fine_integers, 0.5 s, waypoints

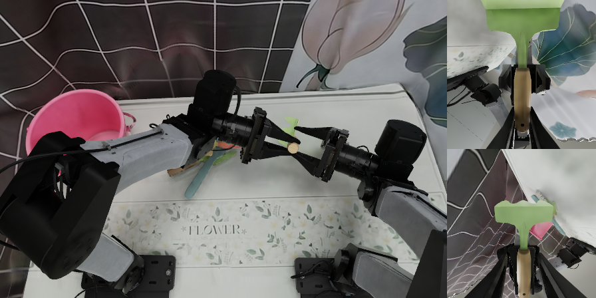R 260 -129 134, 46 88 -15, -72 26 -64, 49. L 232 -111 169, -21 -96 -20, 71 -29 64, 21. Camera -3 0 700, 40 4 -92, 2 -100 -4
25951,-12885,13405,-13551,10805,2824,4942,23210,-11082,16918,17411,5798,-7704,2141

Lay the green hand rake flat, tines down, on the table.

26151,-12882,13605,-13563,10779,2608,908,23410,-11079,17118,17354,5794,-7568,0
